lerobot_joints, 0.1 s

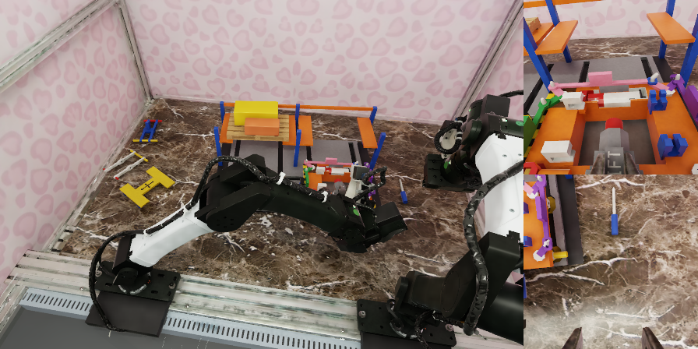R joints -13 62 65 -67 -6 -12, 239 -347 209, 41 -1 -91, -1 -100 1, 42. L joints -75 140 109 -25 -71 -53, 287 -167 98, 95 9 -29, 7 -100 -7, 14. Camera -278 -32 746, 67 10 -74, 15 -99 0
{"right_j1.pos": -13.4, "right_j2.pos": 61.9, "right_j3.pos": 64.7, "right_j4.pos": -66.9, "right_j5.pos": -5.6, "right_j6.pos": -12.4, "right_grip.pos": 43, "left_j1.pos": -75.2, "left_j2.pos": 140.1, "left_j3.pos": 109.5, "left_j4.pos": -25.0, "left_j5.pos": -71.5, "left_j6.pos": -52.8, "left_grip.pos": 15}

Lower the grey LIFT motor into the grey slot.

{"right_j1.pos": -13.4, "right_j2.pos": 61.9, "right_j3.pos": 64.7, "right_j4.pos": -66.9, "right_j5.pos": -5.6, "right_j6.pos": -12.4, "right_grip.pos": 44, "left_j1.pos": -75.6, "left_j2.pos": 138.5, "left_j3.pos": 110.0, "left_j4.pos": -23.5, "left_j5.pos": -73.6, "left_j6.pos": -53.4, "left_grip.pos": 0}
